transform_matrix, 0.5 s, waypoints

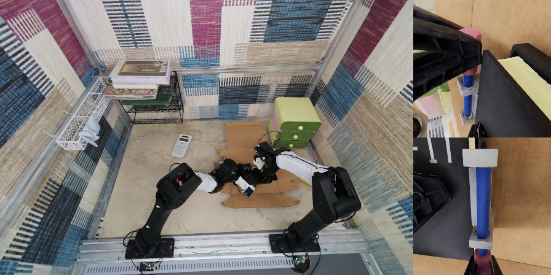R 259 -206 49, -2 13 -99, 8 -99 -13, 12. L 321 -166 45, 35 -85 -40, -14 38 -91, 0. Camera -109 46 883, 63 0 -78, -3 -100 -3
right matrix: 0.996 0.085 -0.019 0.259 0.086 -0.987 0.133 -0.206 -0.007 -0.135 -0.991 0.049; gripper: 0.012
left matrix: -0.927 -0.136 0.350 0.321 -0.375 0.380 -0.845 -0.166 -0.018 -0.915 -0.403 0.045; gripper: 0.000

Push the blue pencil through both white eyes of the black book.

right matrix: 0.995 0.090 -0.039 0.275 0.094 -0.987 0.133 -0.204 -0.027 -0.136 -0.990 0.048; gripper: 0.009
left matrix: -0.927 -0.167 0.336 0.316 -0.375 0.420 -0.826 -0.160 -0.004 -0.892 -0.452 0.034
